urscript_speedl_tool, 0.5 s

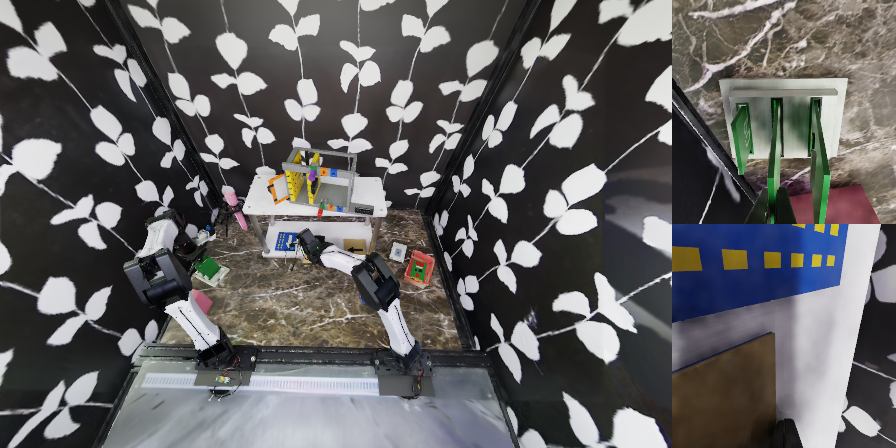R -64 831 576, 1 66 75, 2 -75 66, 0. L -538 799 464, 1 100 3, 91 0 -42, 3. Camera 908, 2 77 64, 100 -2 0

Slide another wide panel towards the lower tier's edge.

speedl(in_tool([-0.001, 0.039, -0.021, 0.00, -0.02, 0.00]), a=5) # right
rq_move(255) # right
speedl(in_tool([0.000, 0.000, 0.000, 0.00, 0.00, 0.00]), a=5) # left
rq_move(255) # left
